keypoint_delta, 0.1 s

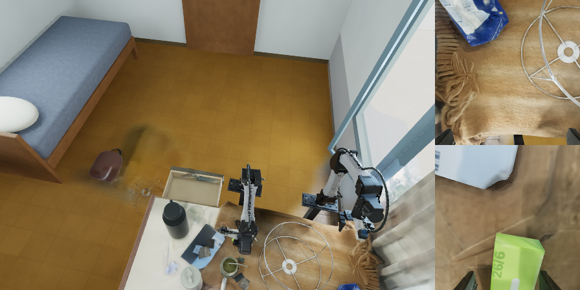R 114 1474 431, -16 99 6, 32 -1 95, 54. L 605 1196 390, -10 88 -46, -97 1 23, 93. Camera 1500, 0 81 59, 100 0 0

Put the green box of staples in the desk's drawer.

R500507503503500508501498499 L500500500
